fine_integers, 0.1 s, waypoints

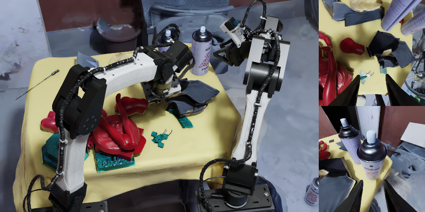R 503 -284 125, 57 70 -44, 77 -64 -2, 44. L 316 -57 143, 46 -2 -89, 21 -97 14, 55. Camera -576 51 1125, 65 -8 -76, -12 -99 0
50272,-28382,12521,-21157,-9718,-13101,4406,31589,-5745,14304,29510,3670,7211,5453

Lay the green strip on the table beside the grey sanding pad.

50254,-28381,12508,-21117,-9572,-13231,4438,30656,-8926,13138,29794,5011,7553,5468
